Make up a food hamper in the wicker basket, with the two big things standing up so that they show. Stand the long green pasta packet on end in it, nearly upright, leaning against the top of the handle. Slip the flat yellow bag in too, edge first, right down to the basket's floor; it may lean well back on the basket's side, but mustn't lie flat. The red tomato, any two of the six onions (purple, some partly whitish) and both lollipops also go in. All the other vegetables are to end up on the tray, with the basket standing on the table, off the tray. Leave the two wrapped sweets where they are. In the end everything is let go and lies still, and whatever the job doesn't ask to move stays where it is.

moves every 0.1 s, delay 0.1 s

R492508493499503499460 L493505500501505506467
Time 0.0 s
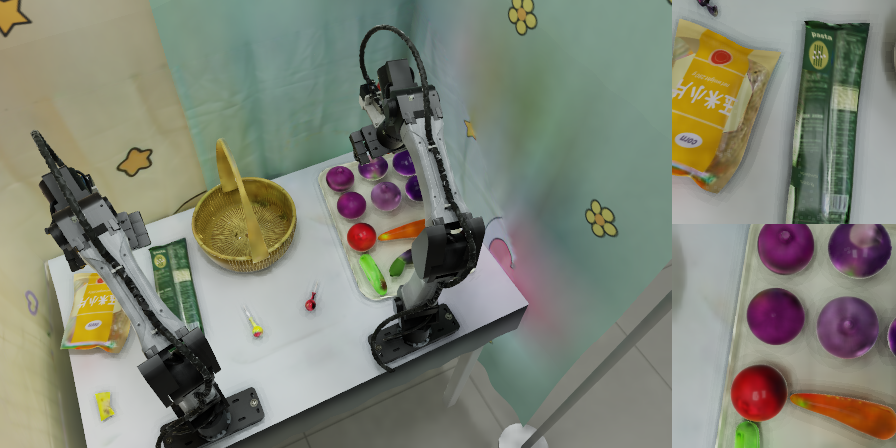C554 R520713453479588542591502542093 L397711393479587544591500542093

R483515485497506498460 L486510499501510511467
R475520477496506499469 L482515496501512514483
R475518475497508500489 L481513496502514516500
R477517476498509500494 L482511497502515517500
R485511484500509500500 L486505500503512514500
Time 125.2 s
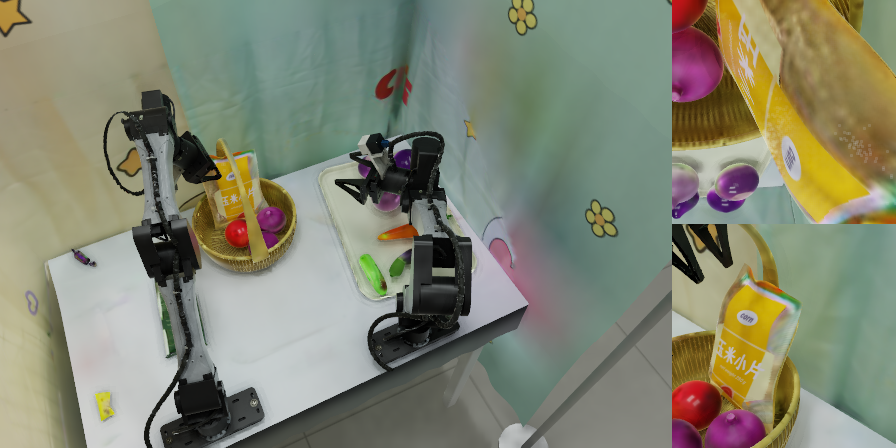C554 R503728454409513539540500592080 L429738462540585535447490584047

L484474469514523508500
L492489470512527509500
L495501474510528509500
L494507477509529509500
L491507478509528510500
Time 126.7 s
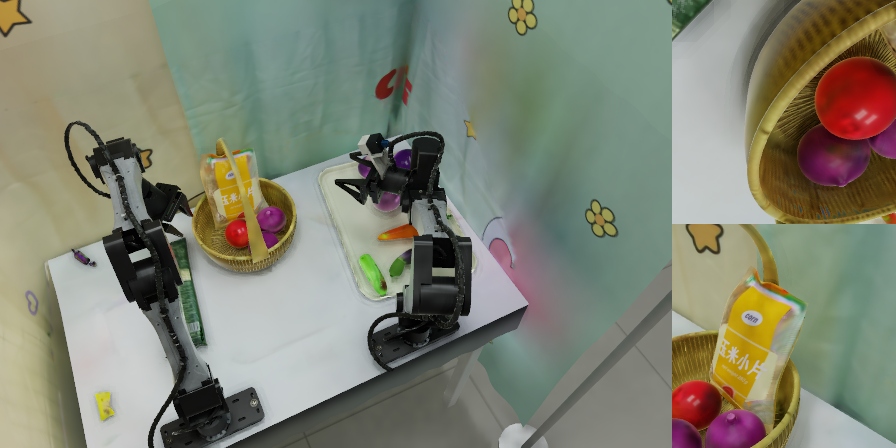C554 R503728454409513539540500592080 L416750430539592510538474589047

L483509480508529512500
L483509480507529512500
L482509480507528512500
L482509481507528512500
L482509481507528512500
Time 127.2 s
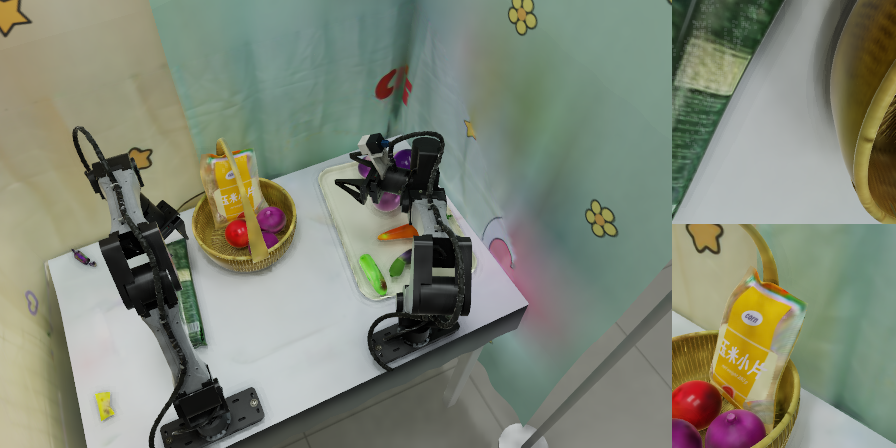C554 R503728454409513539540500592080 L412757421531595501567477570047

L482508483506527511500
L484504489506521509500
L486503492506518508500
L487502492505516507500
L489501492505515507500
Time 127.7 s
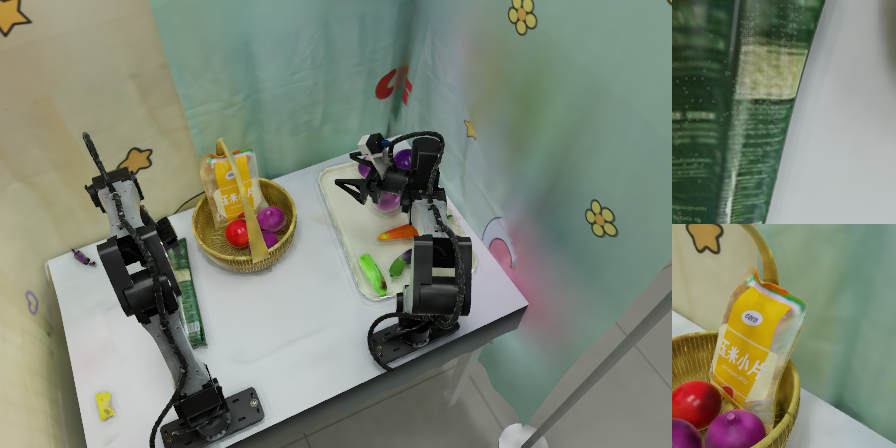C554 R503728454409513539540500592080 L408762414523597496585482549047

L489499493505513506500
L491497496504509505500
L492497496504508505500
L493498496503507504500
L494498493503507504500
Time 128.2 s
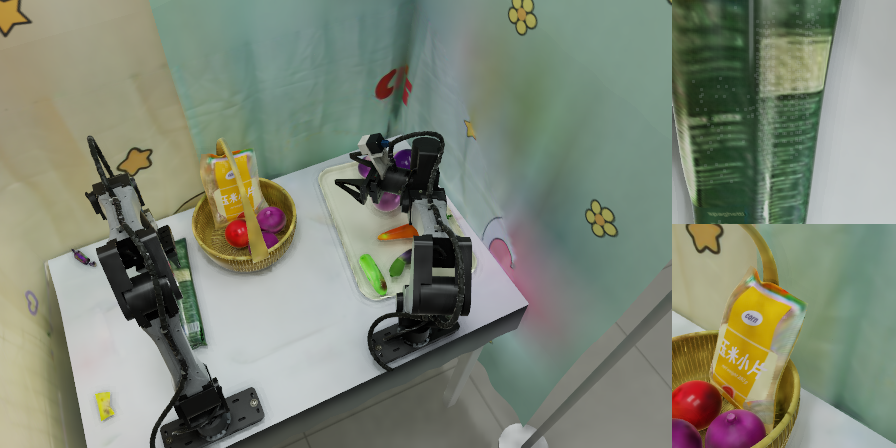C554 R503728454409513539540500592080 L406764411519598494591484537047

L494497495503506503500
L495496497503504503500
L495495500503502503500
L496494500503501502500
L496494500503501502500
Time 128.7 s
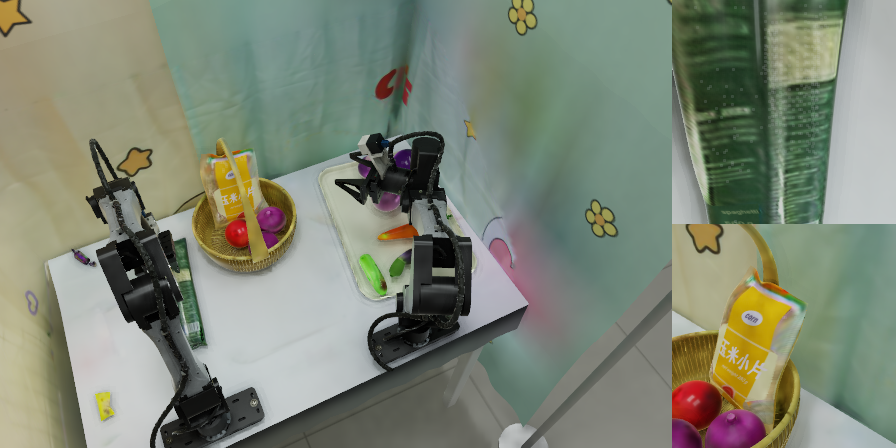C554 R503728454409513539540500592080 L406765409518598493593486533047

L496494500503501502500
L496494500503501502500
L497495501503501502500
L498497501
hold
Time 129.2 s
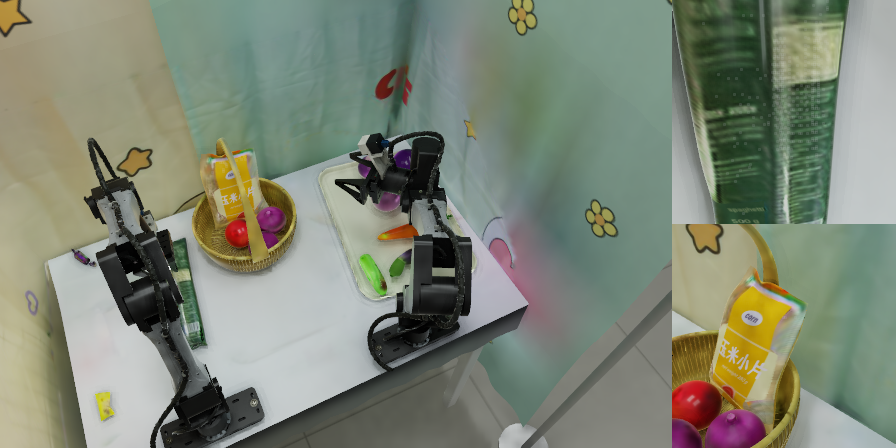C554 R503728454409513539540500592080 L405764409516599496594486531047

hold
hold
L498513503501499500540
L497525506503500500540
L496537505503500500525
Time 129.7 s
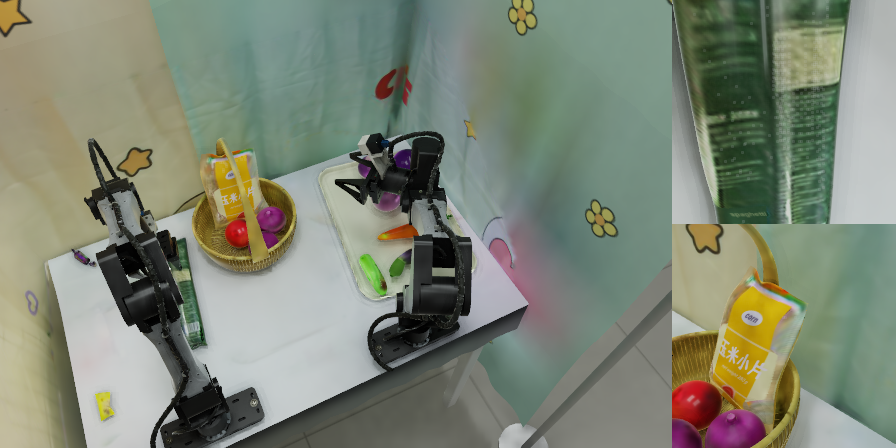C554 R503728454409513539540500592080 L405765409515599496594486531077

L496542506503500499506
L497532508
L498531508
L500531506501500498500
L502527504
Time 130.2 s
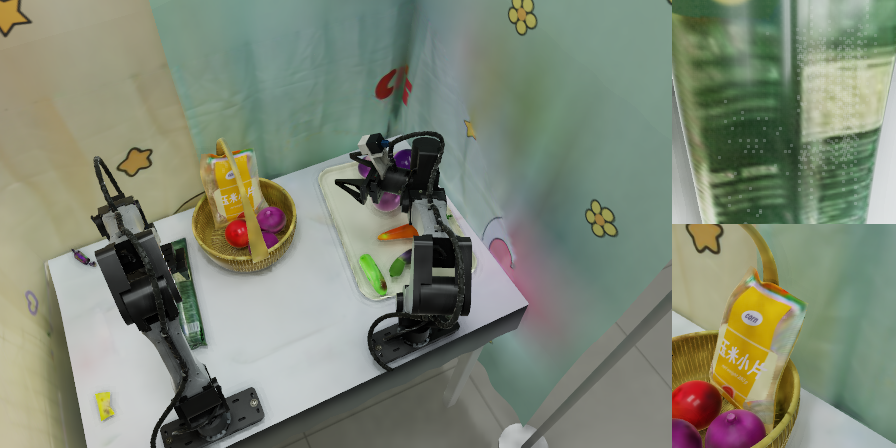C554 R503728454409513539540500592080 L404777409514599499594487531092

L503526502498499498500
L504523503
L505519502
L507517502497499499500
L509515502496498501500
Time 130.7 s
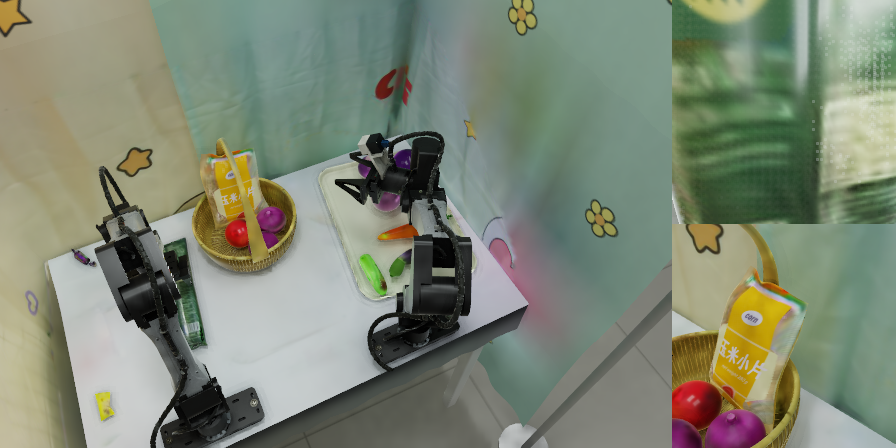C554 R503728454409513539540500592080 L404783409514599499594487531092

L507515501495498505500
L506517500494498509500
L503516499494498510500
L501515500494498510500
L500514499495498506500
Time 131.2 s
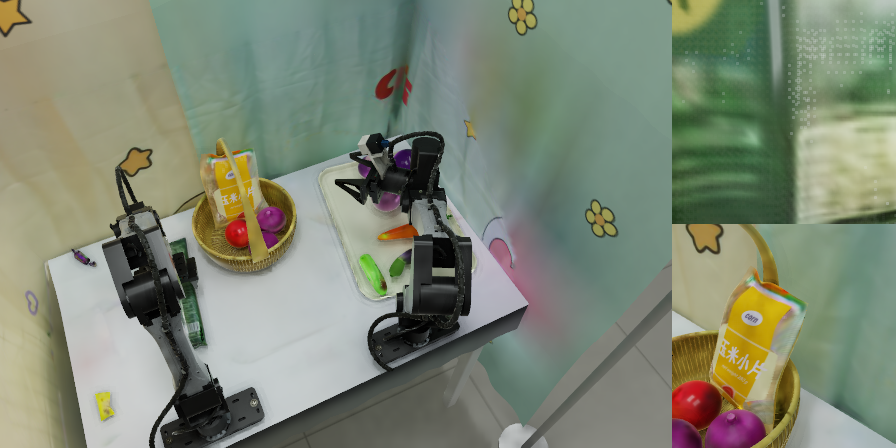C554 R503728454409513539540500592080 L406786410507600495595495531092

L500515498496498503500
L501514497496498501500
L502512497497499500500
L502511498497499500500
L502510498497499500500
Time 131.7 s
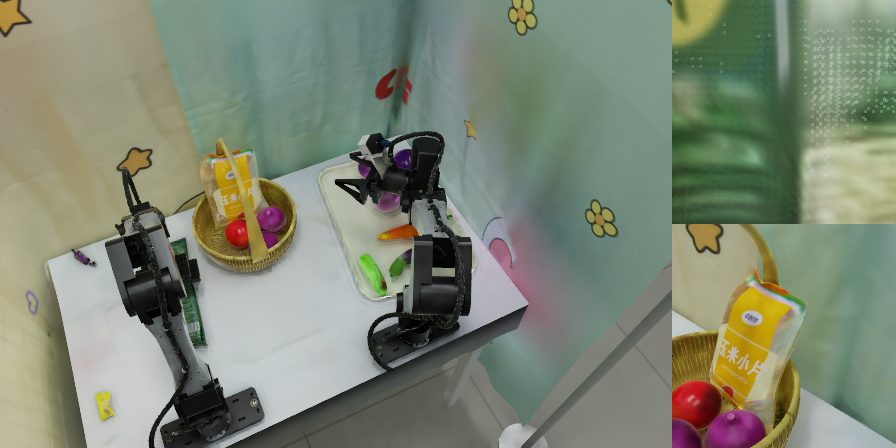C554 R503728454409513539540500592080 L406787410503600494595499531092

L502509498497499500500
L502509498496499500500
L501508498497499500500
L501505499
L501503500
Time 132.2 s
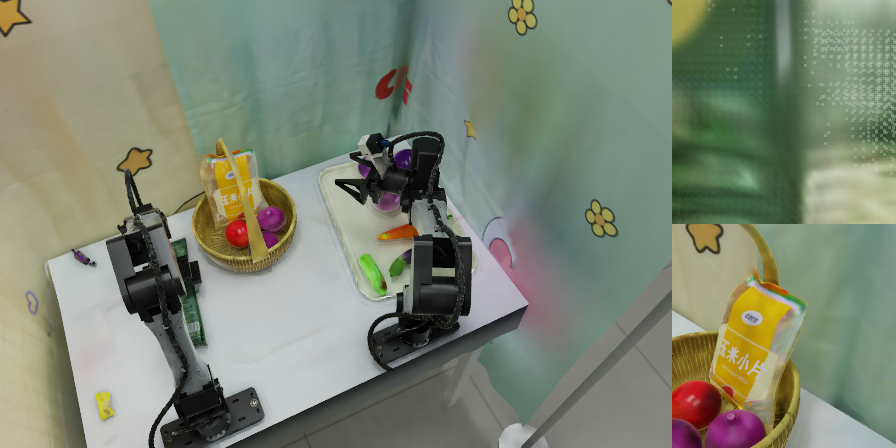C554 R503728454409513539540500592080 L406789409502600492595500532092

L501503499
L501503499499499499460
L501503500499499499460
L501503499499500499460
L501503499499500499460
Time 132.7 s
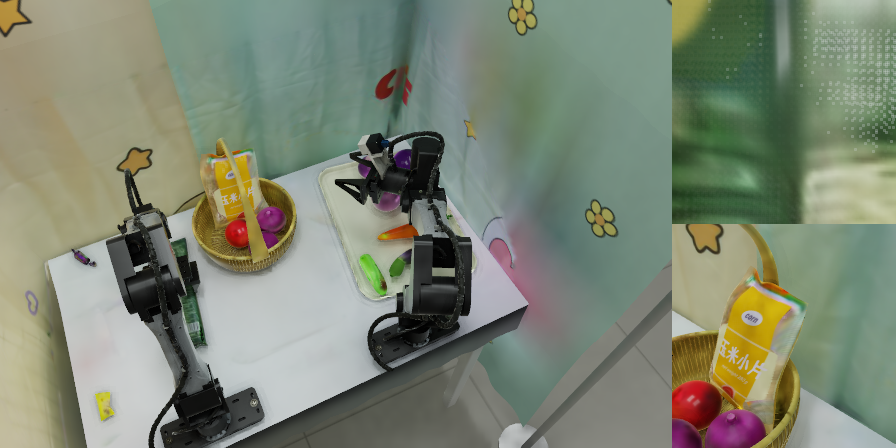C554 R503728454409513539540500592080 L406789409502600492595500532085

L501503499499500499460
L501503500499500499460
L501503500
L501503500
L501503500
L500503499
L501503500
L501503499
L501503500
L501503500
L503487496498498498490
L504471492497496496490
L500452494501495494490
L496433497506496493490
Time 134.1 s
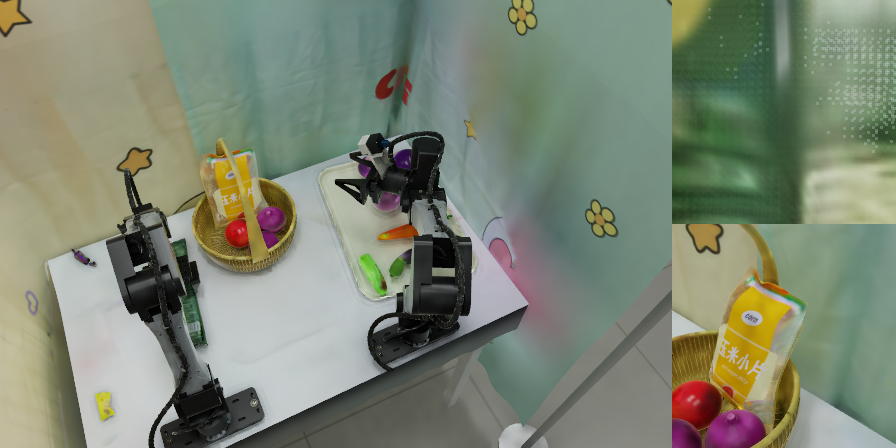C554 R503728454409513539540500592080 L406788408504599490594500533085

L489423506516500493490
L486418512524504494490
L494426516527510495490
L504436519526514494490
L514446523525517494490
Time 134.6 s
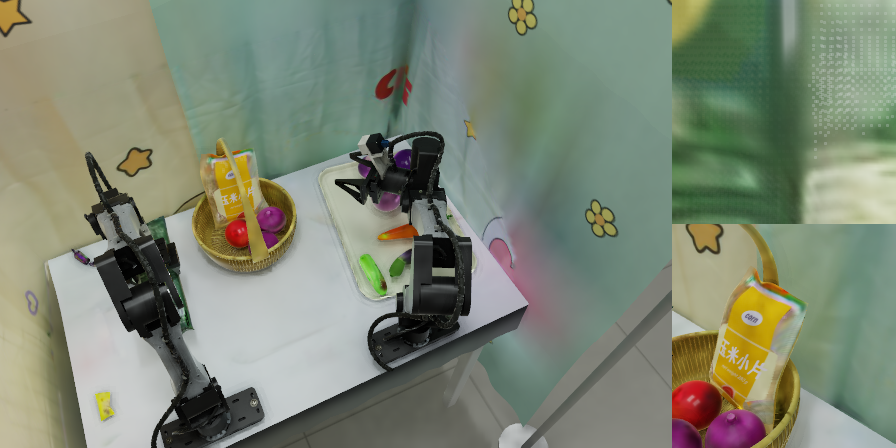C554 R503728454409513539540500592080 L400769410510599506593489534085

L518448526526518494490
L520447529529518495490
L520443532531519495490
L519441534532519496490
L518440535533519496490
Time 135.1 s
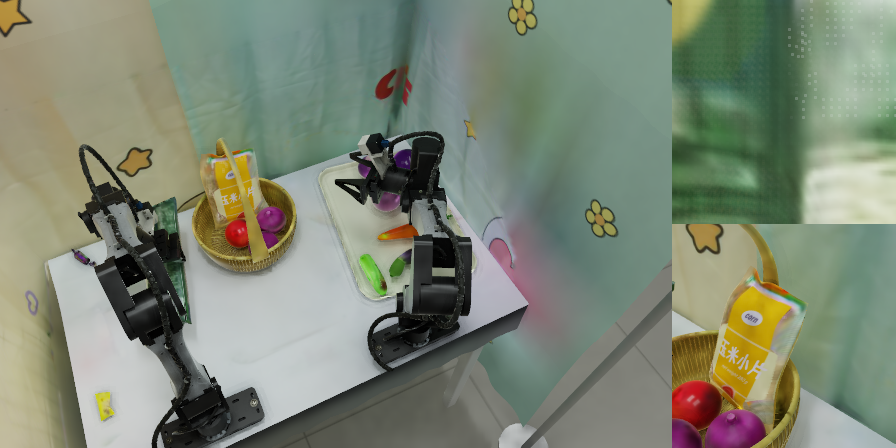C554 R503728454409513539540500592080 L405762415521596520596476515085

L518439535535519496490
L518436535536519496490
L519434535537519496490
L519431536537519496490
L520430535538519496490
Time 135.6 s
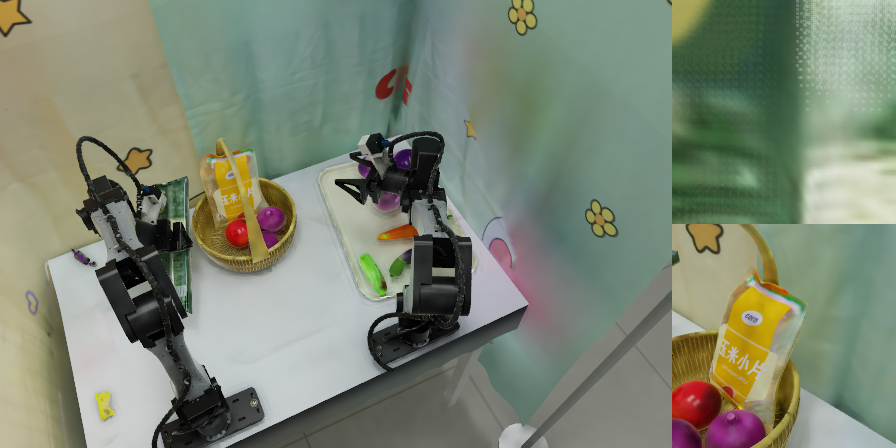C554 R503728454409513539540500592080 L410755422532588535594468493085

L520429535539519496490
L521429533539520496490
L518435527534516497490
L518434527534516497490
L520433528535517496490
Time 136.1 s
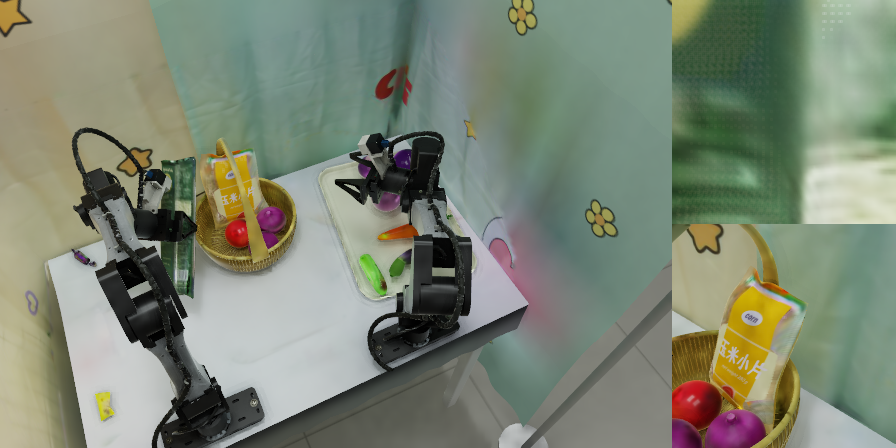C554 R503728454409513539540500592080 L414747429543577547590467472085

L522430529538519496490
L524428531540520495490
L524430530540521494490
L524431529539522494490
L524431528539522494490
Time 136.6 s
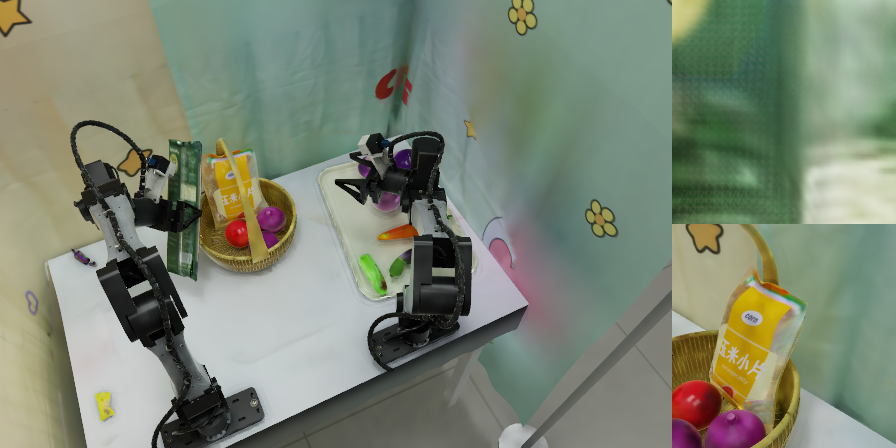C554 R503728454409513539540500592080 L419739436554563556583471453085

L525431526540522493490
L526430523541522493490
L526430521541522493490
L526430520541523493490
L523434516537520494490
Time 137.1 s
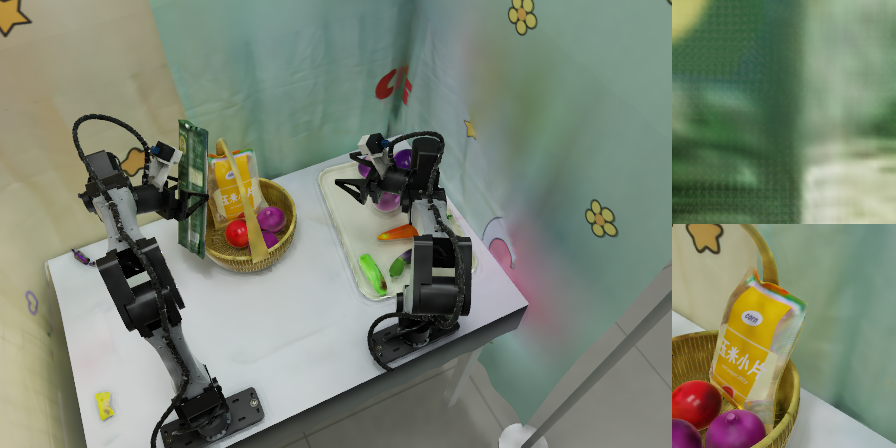C554 R503728454409513539540500592080 L424732444567546558572480434085

L520438512533518495490
L518442507529515495490
L514444503526512496490
L513447500524511496490
L511448498522510497490
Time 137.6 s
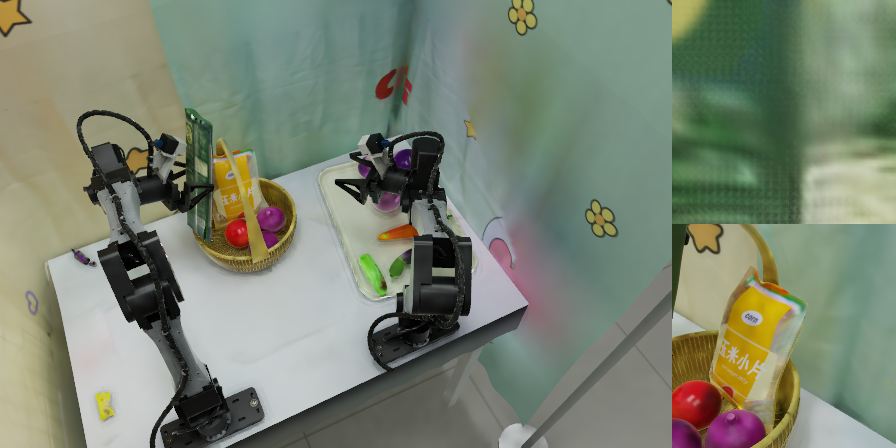C554 R503728454409513539540500592080 L427729449573537557565487425085

L511449498521509497490
L511450498521509497490
L511450498520509496490
L511453497519509496490
L510459495516508496490
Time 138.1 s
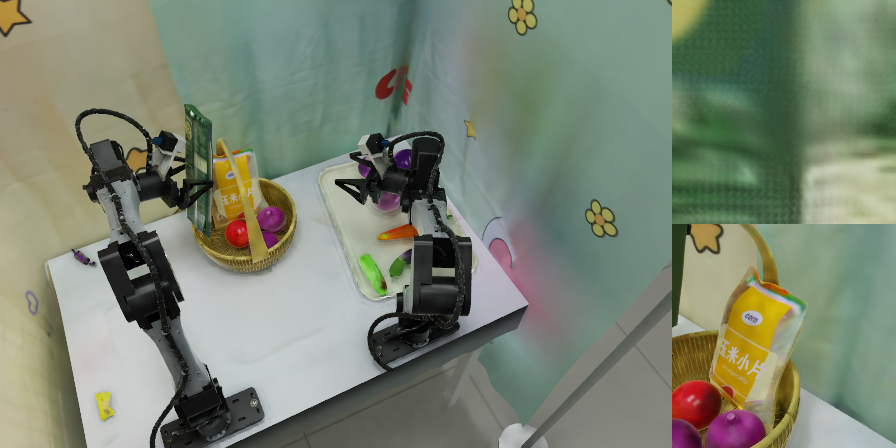C554 R503728454409513539540500592080 L427725450575533558563493423085

L509470493511506496490
L508479492507505496490
L506485494504503497490
L504493496501502498490
L501500498
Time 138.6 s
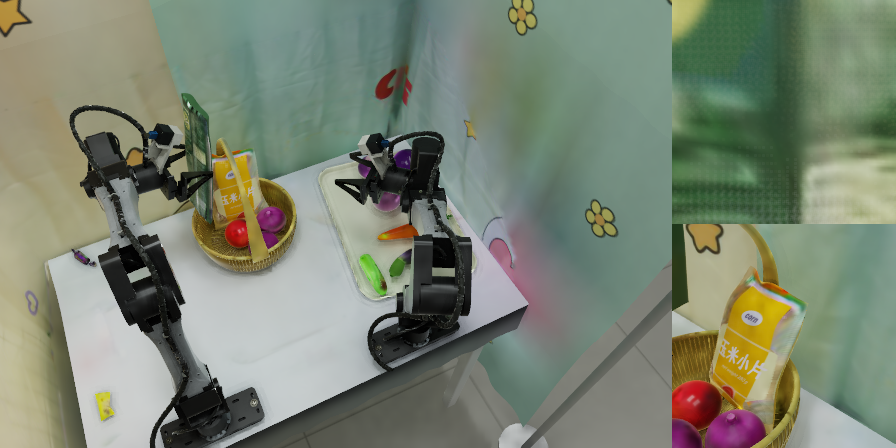C554 R503728454409513539540500592080 L430716449579524557558501419085

L500503500
L499504500
L499504500
L499503500
L499503501
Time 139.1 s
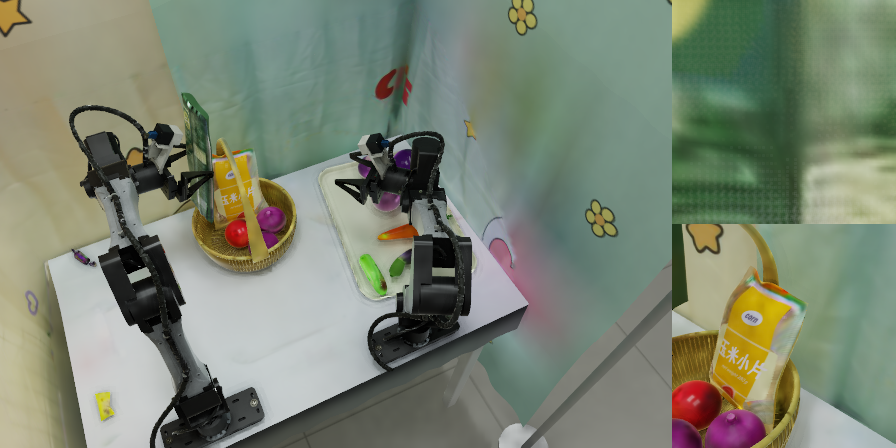C554 R503728454409513539540500592080 L430715449579523556558501418085

L499503501
L498504501
L498504501
L499504502
L499503502
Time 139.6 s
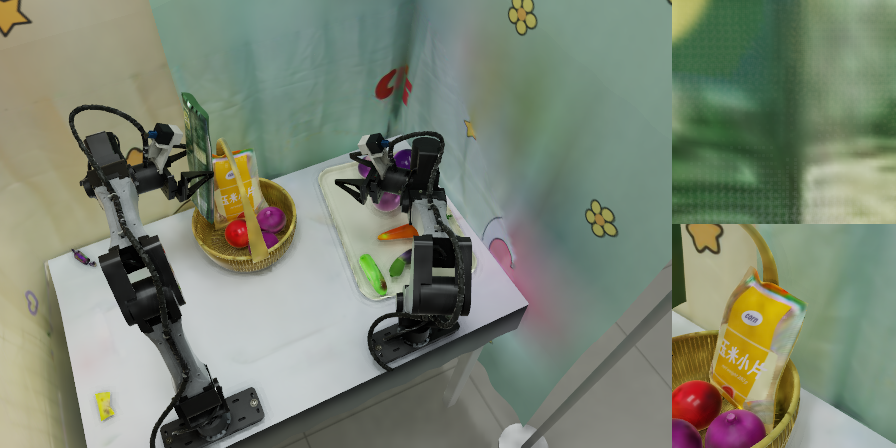C554 R503728454409513539540500592080 L430715449579523556558500418085

L498503502
L498503502
L500514501502501500490
L501525500505502501490
L503540498505504500490
L505547495505505499490
L504531496505505499490
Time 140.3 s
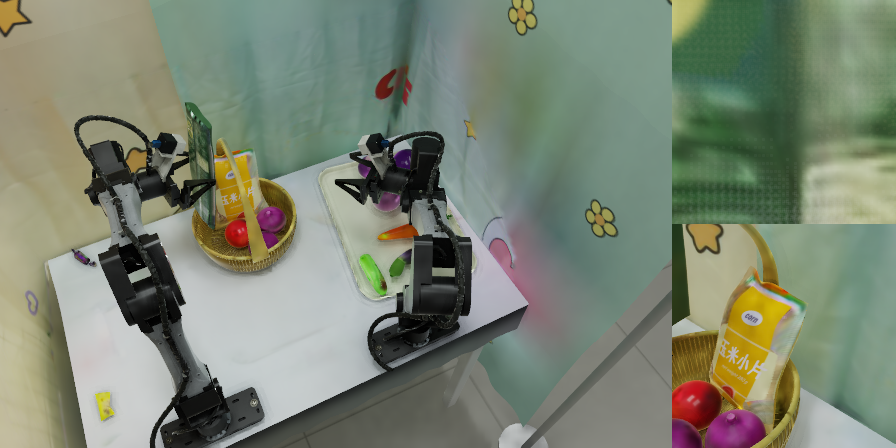C554 R503728454409513539540500592080 L431723448580523556557502418085

L505530497504505499490
L506531497503506498490
L507537496501506498490
L508543496499507497490
L509542495498507498490
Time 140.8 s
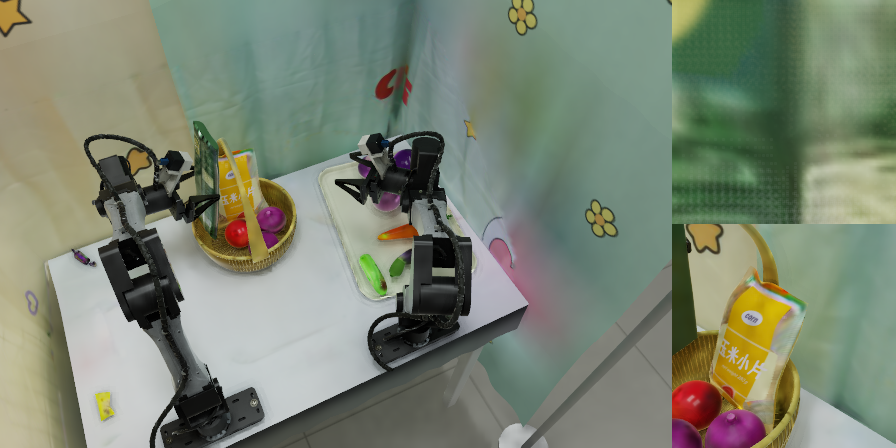C554 R503728454409513539540500592080 L431734448581524554554507416085

L509538494498506498490
L509530493498505497490
L509526493497505497490
L508524493496504496490
L507521493495503496490
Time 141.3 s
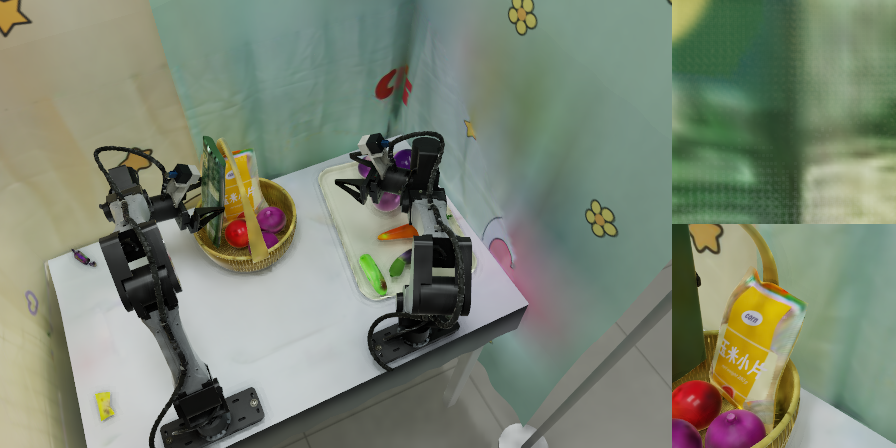C554 R503728454409513539540500592079 L432744448583526550549509413085

L507518494496503496490
L507516494496503496490
L507518494495503496490
L506518494494503496490
L506517495495502496490
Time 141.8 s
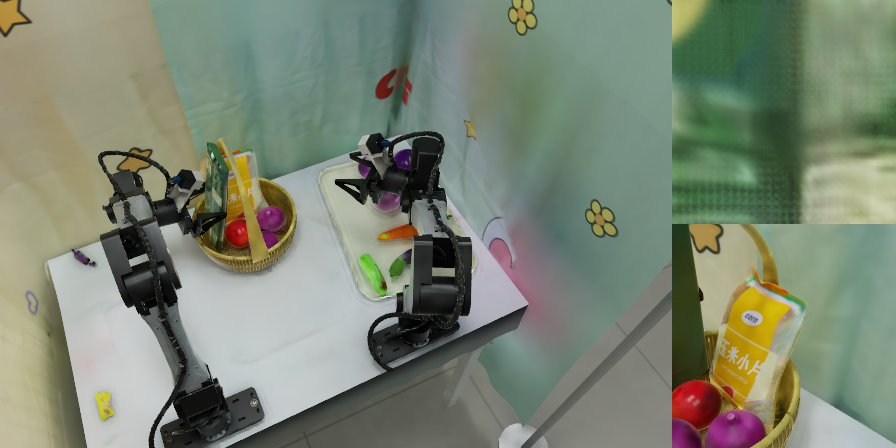C554 R503728454409513539540500592079 L433748448584526547547509412085

L505515495496502497490
L505511495496502497490
L505511495496501497490
L504510495495501496490
L504509496495501496490
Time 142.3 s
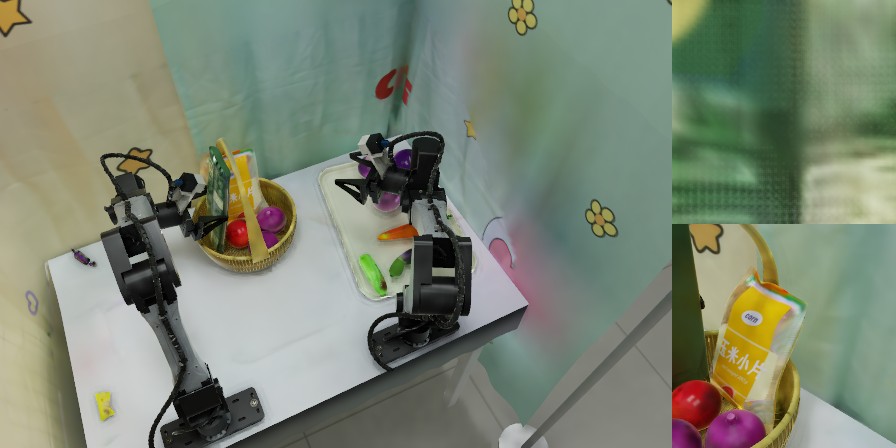C554 R503728454409513539540500592079 L433750448585527546546509411085

L504509495495501496490
L504509495495501496490
L504507496496501497490
L503506496496500497490
L502505497496500497490
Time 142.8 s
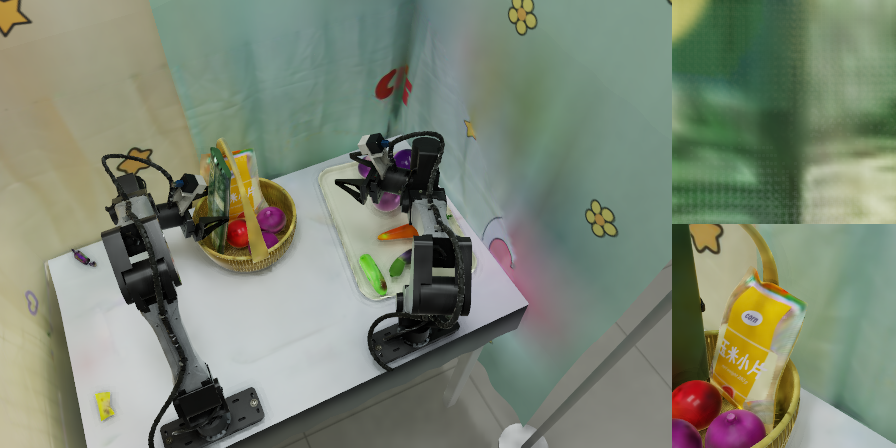C554 R503728454409513539540500592079 L434751448585526546545509411085

L502505497496500497490
L502505497497500498490
L501504497497500499490
L501504497497500499490
L501504497
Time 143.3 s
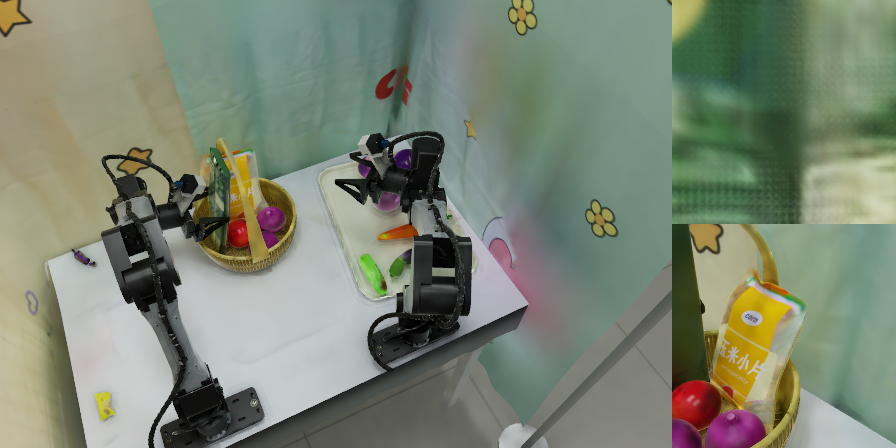C554 R503728454409513539540500592079 L434751448586525545545507411085

L500504498
L500504499
L500503499
L500503499
L500503499
L500503499
L500502500
L500502500
L499502500
L499502500
hold
L500502500499499501514
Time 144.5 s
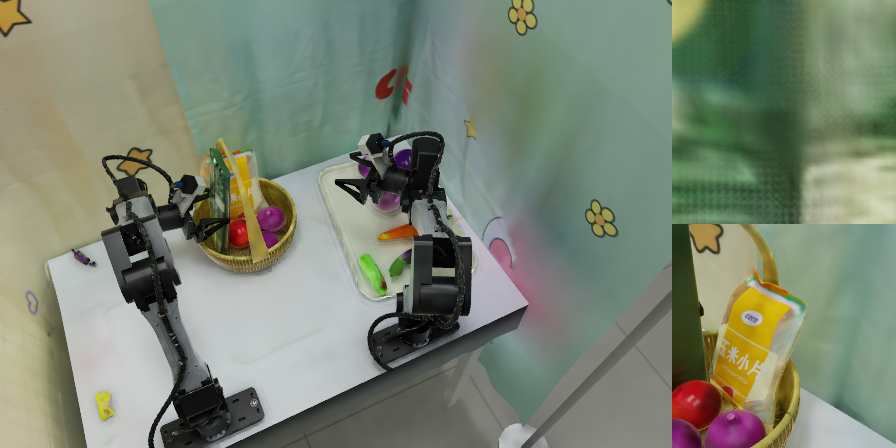C554 R503728454409513539540500592079 L435752447586525544545505411085

L499502500499499501509
L499502500499499501508
hold
hold
hold
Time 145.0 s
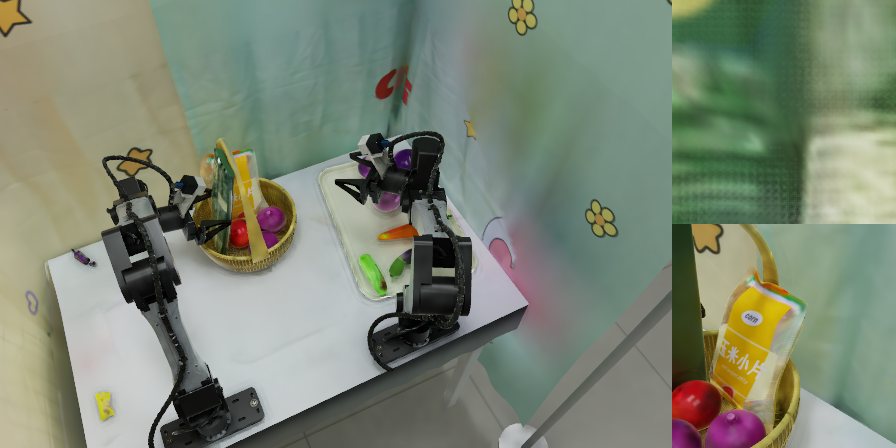C554 R503728454409513539540500592079 L435752447586525544545503411093

L498503500497500509500
L497506498493499515500
L496505497491499519500
L495501496491499520500
L491498493491500521500
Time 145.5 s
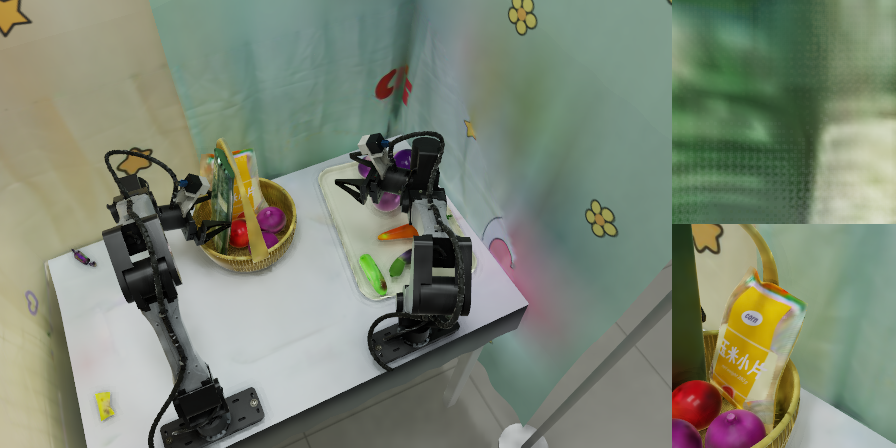C554 R503728454409513539540500592079 L434755447582538543546501411093

L486496490491500521500
L482495488491499522500
L481493487491500522500
L481490487492500522500
L481488487493501521500
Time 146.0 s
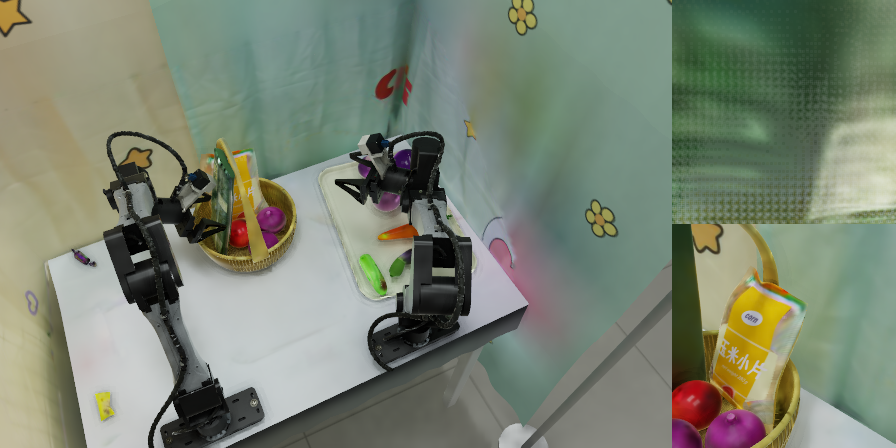C554 R503728454409513539540500592079 L431755445573558537546500411093

L477485484496502515500
L475484483499502509500
L474484484501502505500
L476487487502501504500
L481488491502502503500
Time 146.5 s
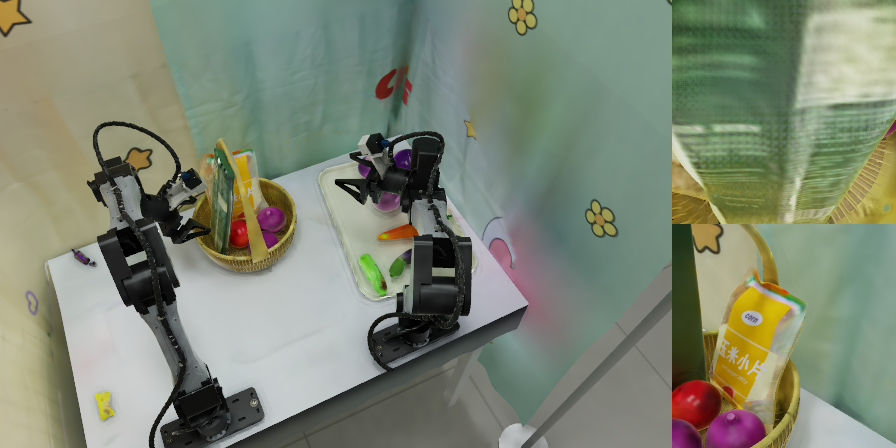C554 R503728454409513539540500592079 L423753440565568534546501411093

L485490494502502503500
L486492496502502503500
L487496496501501503500
L488498496
L487499497
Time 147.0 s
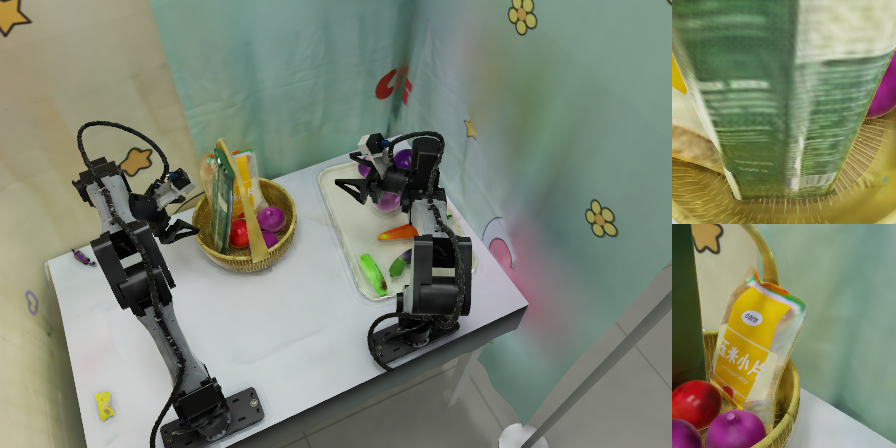C554 R503728454409513539540500592079 L418749438564568535545504411093

L487499498
L489500498
L492502498
L495502498
L495501499
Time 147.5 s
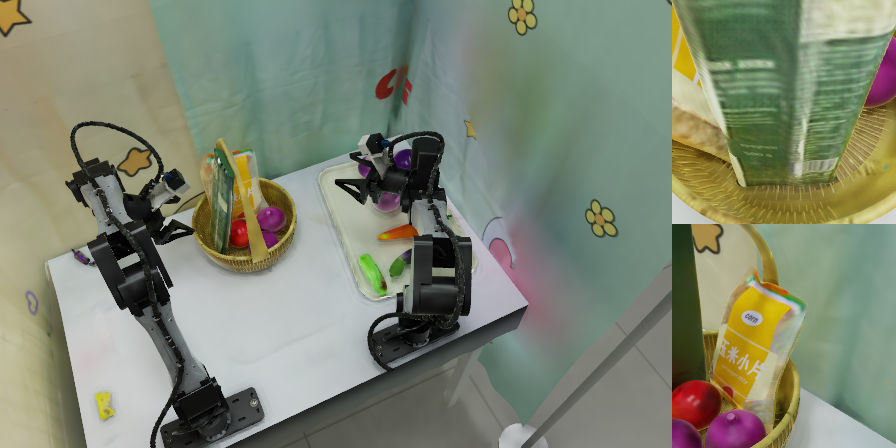C554 R503728454409513539540500592079 L416749438564568536545504411093

L495501500
L495501500
L496502500
L497502499
hold
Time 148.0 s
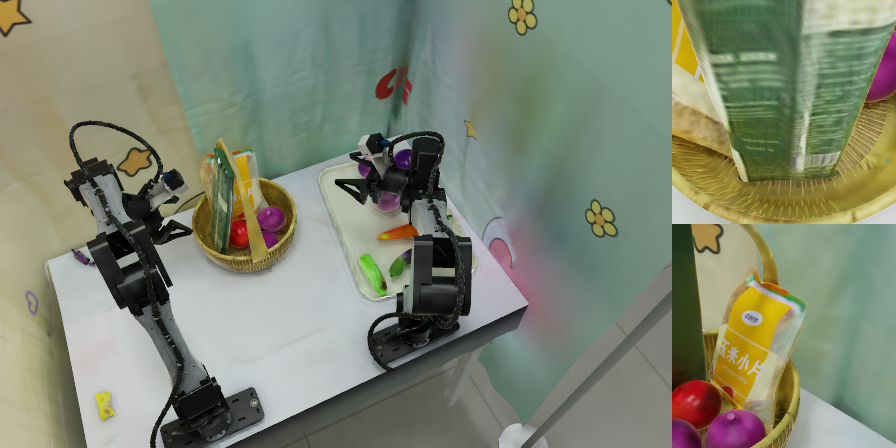C554 R503728454409513539540500592079 L415749438563569535545504411093

hold
hold
hold
hold
hold
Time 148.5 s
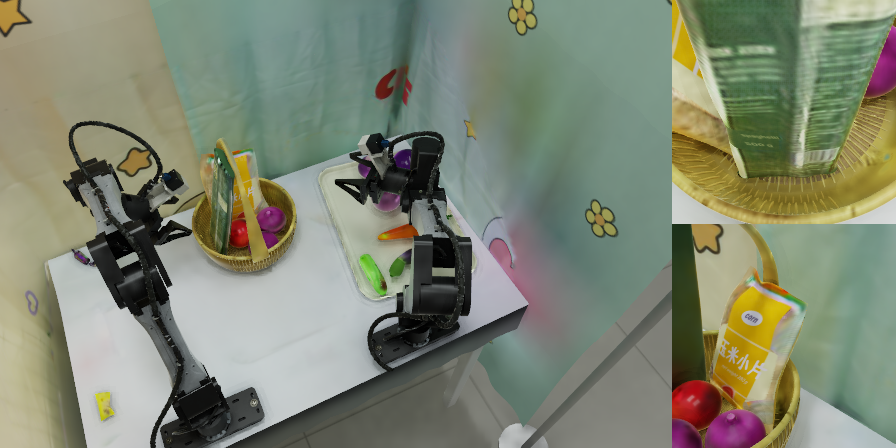C554 R503728454409513539540500592079 L414749438563569535544504411093

hold
hold
hold
hold
hold
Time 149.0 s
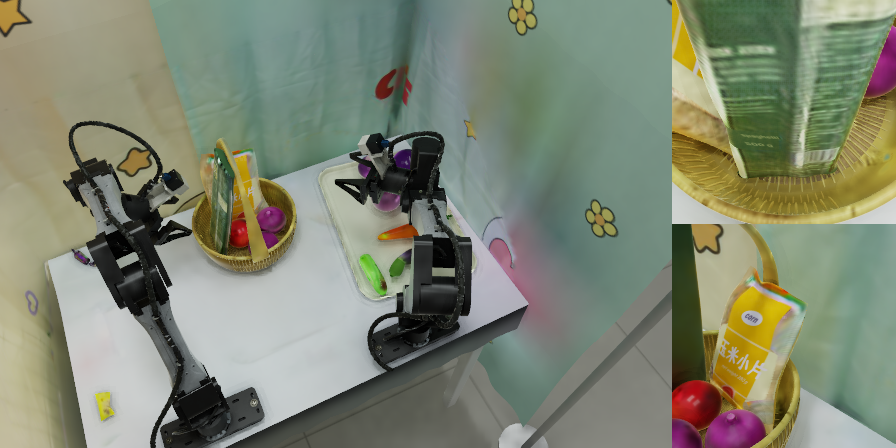C554 R503728454409513539540500592079 L414749438563569535544504411093

hold
hold
hold
hold
hold
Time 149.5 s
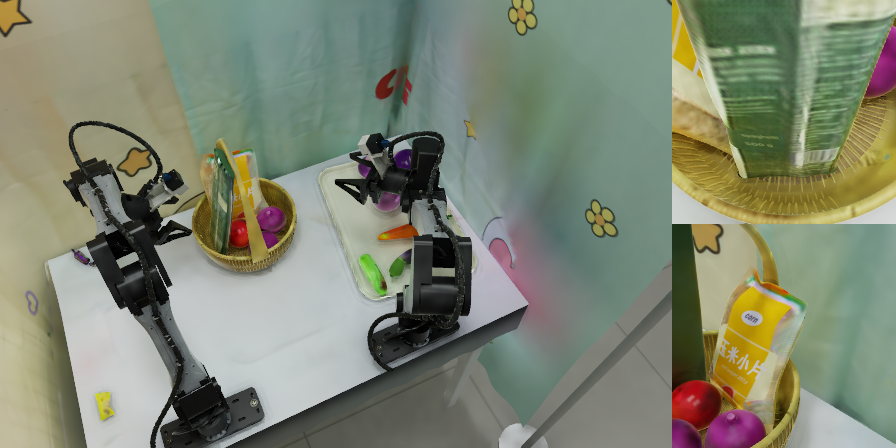C554 R503728454409513539540500592079 L414749438563569535544504411093

done
